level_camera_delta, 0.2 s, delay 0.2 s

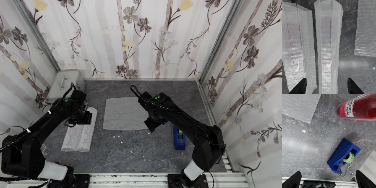R 113 714 380, 24 95 17, 82 -30 49, 94. L -325 764 414, -3 98 20, 100 2 2, 68. Camera 883, 1 77 63, 100 -1 0

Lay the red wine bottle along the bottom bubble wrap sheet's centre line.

R495510512487463472501 L501485494501500497499
